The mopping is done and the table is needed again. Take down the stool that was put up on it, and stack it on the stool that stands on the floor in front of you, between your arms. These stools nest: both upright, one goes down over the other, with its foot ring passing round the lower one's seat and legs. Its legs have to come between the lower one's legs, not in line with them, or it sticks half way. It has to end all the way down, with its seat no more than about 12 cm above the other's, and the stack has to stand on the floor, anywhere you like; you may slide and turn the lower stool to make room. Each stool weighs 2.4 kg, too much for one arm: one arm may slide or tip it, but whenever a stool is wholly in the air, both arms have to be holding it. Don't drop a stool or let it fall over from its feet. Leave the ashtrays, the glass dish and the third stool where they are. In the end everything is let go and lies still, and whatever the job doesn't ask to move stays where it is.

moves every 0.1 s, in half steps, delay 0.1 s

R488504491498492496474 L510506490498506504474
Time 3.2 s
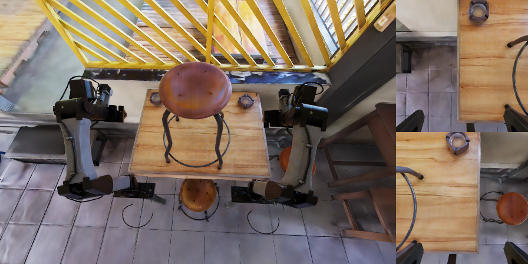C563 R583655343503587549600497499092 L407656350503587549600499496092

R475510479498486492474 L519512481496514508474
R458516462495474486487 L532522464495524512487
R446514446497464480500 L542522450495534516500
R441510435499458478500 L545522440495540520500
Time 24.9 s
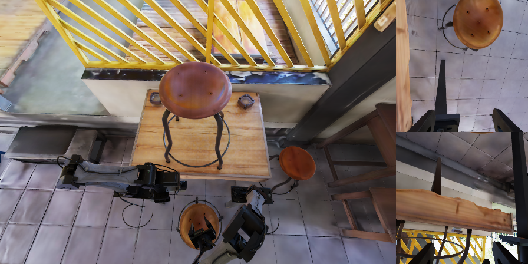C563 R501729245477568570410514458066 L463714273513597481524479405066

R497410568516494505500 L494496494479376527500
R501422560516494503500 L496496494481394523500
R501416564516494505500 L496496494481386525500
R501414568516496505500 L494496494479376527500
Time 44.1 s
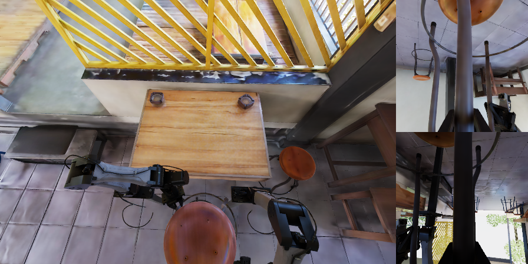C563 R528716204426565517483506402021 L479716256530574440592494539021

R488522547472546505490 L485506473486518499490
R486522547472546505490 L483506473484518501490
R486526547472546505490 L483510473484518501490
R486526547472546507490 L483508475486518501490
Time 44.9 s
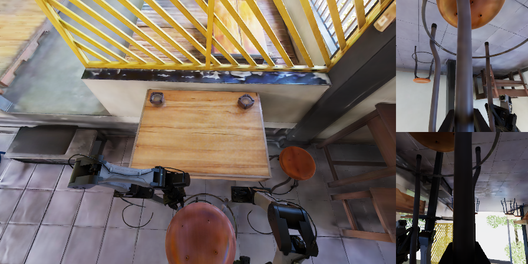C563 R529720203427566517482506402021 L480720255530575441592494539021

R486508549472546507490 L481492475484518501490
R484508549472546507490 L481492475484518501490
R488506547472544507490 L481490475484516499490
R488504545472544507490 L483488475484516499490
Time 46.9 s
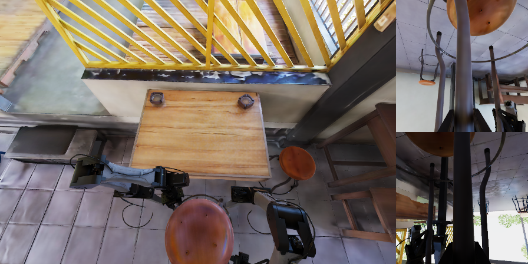C563 R528722207429567521471500404021 L476723256523577441593499536021

R497492512488516507490 L513470473481508487490
R496492510488516507490 L513470473481508487490
R496490510488514507490 L515470475481508487490
R496492510488514507490 L515470475483508487490
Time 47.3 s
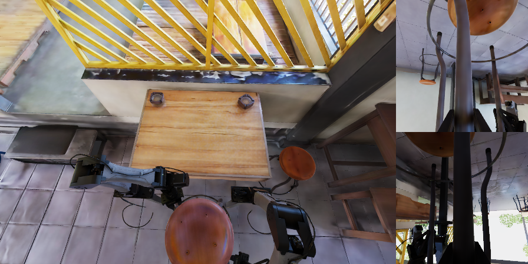C563 R528722207429567522470499405021 L475723256523577441593500536021

R496492510488514507490 L515470475483508487490
R496490508490512506490 L517470475483508487490
R496490508490512506490 L517470477483508485490
R496490508490512506490 L519470477483508485490
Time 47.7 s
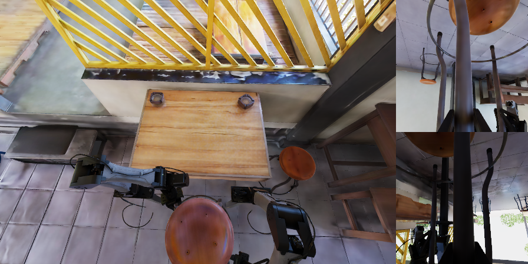C563 R528723208429567522469498405020 L475723255522577440593501536021

R496490508490512506490 L519470477483508485490
R496490508490512506490 L519470477483508485490
R496490506490510506490 L519470477485506485490
R500500500500500500490 L500500500500500500490
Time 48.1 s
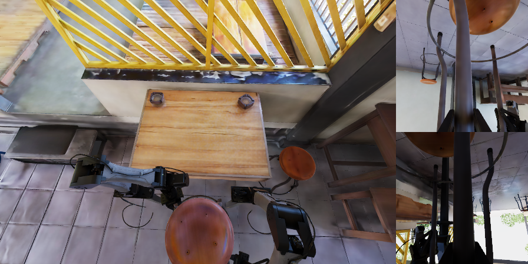C563 R528723208429567522468498405020 L475723255522577440594501535021

hold
hold
hold
hold
hold
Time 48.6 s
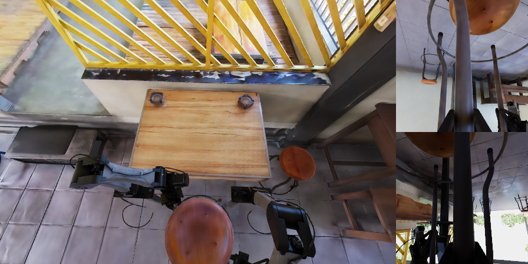C563 R528723208430568522468498405020 L475723255522577440594500534021

R500504502496506500490 L502502502
R502510506494510498490 L502508506502500500490
R504528510494518494490 L503524512504500502490
R507546516494526490490 L501540516508500504490
R509566518493534486490 L501556522510498504490
R509582520493538486490 L499566526512498503490
R509596516493538488490 L503576528514496503490
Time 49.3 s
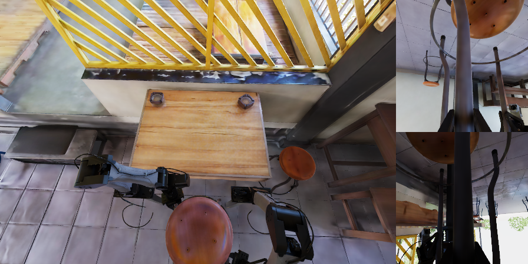C563 R528727210435571527461498408020 L474728256519578441594502533021

R508600510491540488490 L503584524512498503490
R508602504490540490490 L501588520510496504490
R506604504486542491490 L499590518510494504490
R508602504485544489490 L499586518510492504490
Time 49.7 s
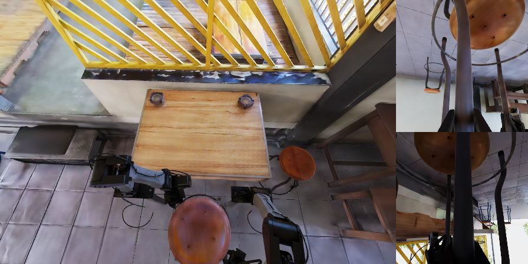C563 R528739211441574534451501413020 L475740258517580443595501530021

R512602503483544489490 L499584518510492504490
R514602501483544489490 L501584516512492503490
R518604503483544489490 L501586516512490503490
R518606503485542487490 L499588516514490503490
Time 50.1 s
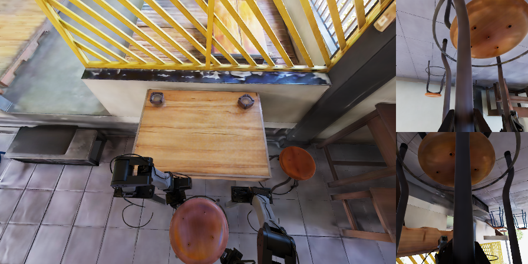C563 R528751211449577538440501420020 L474752258516581443596502529021

R518608503485542487490 L497590518514488503490
R518612505488536491490 L497592518514488503490
R520618509488534491490 L499594520512486503490
R521624511492526494490 L503596520510486504490
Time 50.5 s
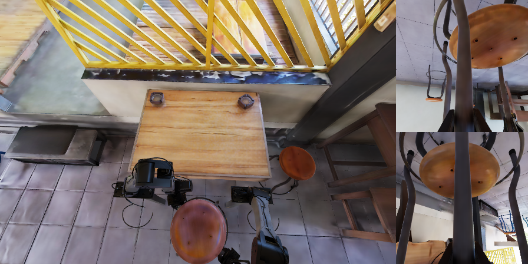C563 R527765211455579541432500426021 L474767257515582444596502527021

R521620511492520494490 L507590518510486502490
R520598509492518496490 L507568518508486502490
R518584507494514496490 L505554516506486502490
R518574507494512498490 L505546514506486502490
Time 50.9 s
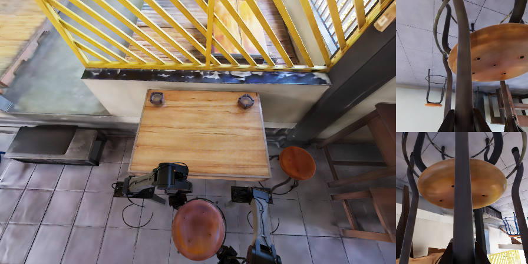C563 R527776212456579542431500427020 L474778258514582445596501527021

R516574507494512498490 L505544514504486502490
R516570509494510500490 L505538512504486502490
R514562507494510500490 L505530512504486502490
R514556509496510500490 L505524512504486502490
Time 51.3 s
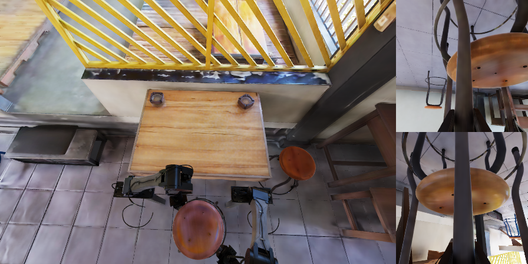C563 R528782212456579542431500428021 L474784258515582445596501527021

R514554507496510500490 L505522512504486502490
R514554509496508500490 L505522512504486502490
R514554509496508500490 L505522512502486502490
R514552509496508500490 L505522512502486502490
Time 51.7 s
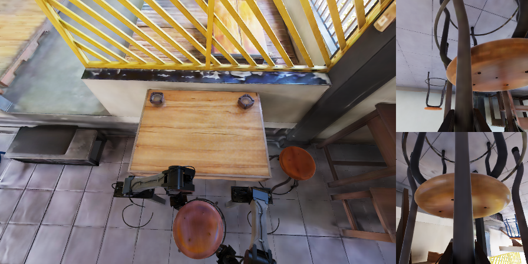C563 R528785211456579542431501428021 L474787258515582445596501527021

R514546509496508500490 L505516512502486502490
R514540509496508500490 L505510512502486502490
R515536511496508500490 L503504512502486502490
R514534509496508500490 L503504512502486502490
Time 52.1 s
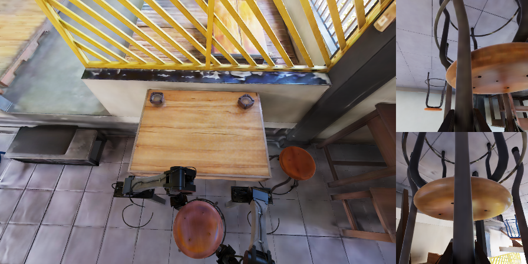C563 R528787211456579542431501428021 L474789258515582445596501527021

R514532509496508500490 L503502512502486502490
R516526509496508500490 L505500512502486502490
R514520505494508498490 L506498510500488500490
R512514499494508496490 L510496508500490498490
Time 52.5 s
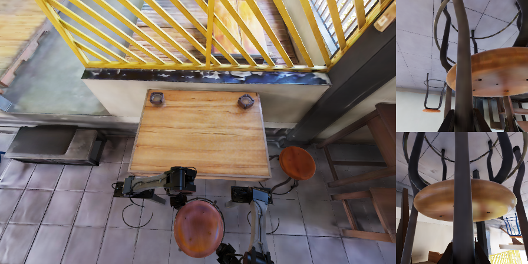C563 R528789213455578544431500428021 L473790258514583447596502529021

R510510496492506496490 L512496507500492496490
R508508496494504494490 L512496505500492496490
R508508494494504494490 L512496503500494496490
R508508492494502494490 L512498503500496496490
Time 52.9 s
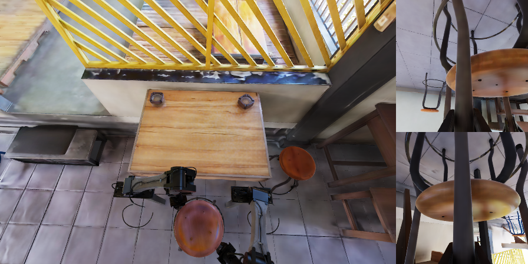C563 R528790214455577544429499429020 L473790258515583447595503530021

R506506492494502494490 L512498503
R506506492494500494490 L512498503
R504506490494500496490 L512498501
R503506488494500496490 L512498501
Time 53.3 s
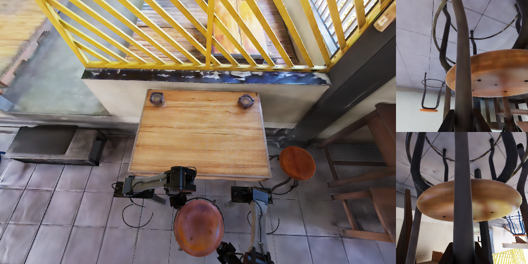C563 R529790215455577545429499430020 L473790259515583447595503531021

R503504486494500496490 L508498500
R503504486494500496490 L506498500
R501504486494500496490 L506498500
R501504486496500496490 L506498500
R501504486496500496490 L506498500
R501504486496500496490 L506498500
R501504486496500496490 L506498500
R501504486496500496490 L504498500
R501504488496500496490 L506498500
R501504488496500496490 L504498500
R501504488496500496490 L504498500
R501504488496498496490 L504498500
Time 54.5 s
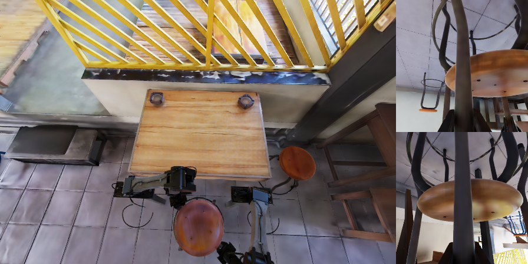C563 R529790215455577545428499430020 L473790259516583447595502532021

R501504488
R502504490
R502504490
R502504490
R502504492
R502504492
R502504492
R502504492
R502504492
R502504492
R502504492
R502504492
R511508479492504494490 L484506505504498506490
R518512465488508491490 L464512510509498514490
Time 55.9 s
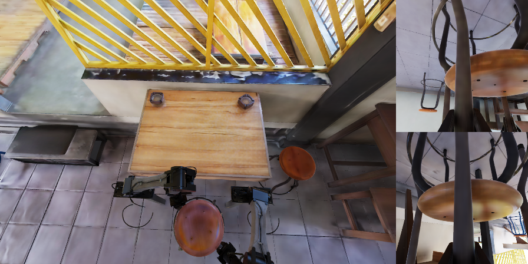C563 R529790214456578545429499430020 L473790259516583447595502532021

R528518457485520487490 L451518514513496519490
R536524450483532485490 L439524519515496525490
R540532460485542485490 L439526523515494527490
R547538472487550485490 L435530525517494529490
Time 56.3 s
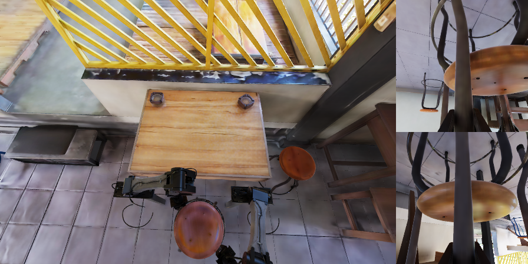C563 R527789211459578547425501434020 L474790258517583447595500531021

R553542484487554487490 L431532523517494529490
R560542489487558487490 L427534519515496529490
R562544493487550489490 L421538516513498531490
R558544491490540490490 L419540516513500529490
